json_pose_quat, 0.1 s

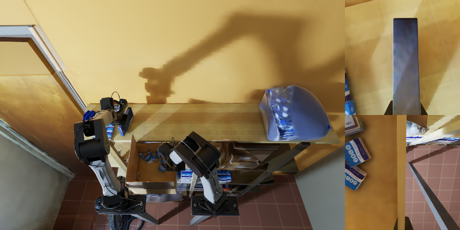R 208 -33 -41, 16 -2 -99, 1 -100 2, 3. L 451 271 74, 48 -14 -87, -26 -97 2, 20. Camera -113 -43 968, 56 3 -83, 2 -100 -2
{"right": {"position": [0.208, -0.033, -0.041], "rotation": [0.010, 0.997, 0.004, 0.080], "gripper": 0.003}, "left": {"position": [0.451, 0.271, 0.074], "rotation": [0.042, 0.958, -0.125, 0.256], "gripper": 0.020}}

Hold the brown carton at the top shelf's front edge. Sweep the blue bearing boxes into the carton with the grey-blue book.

{"right": {"position": [0.207, -0.034, -0.040], "rotation": [0.008, 0.997, 0.002, 0.081], "gripper": 0.000}, "left": {"position": [0.452, 0.279, 0.066], "rotation": [0.031, 0.962, -0.115, 0.247], "gripper": 0.000}}
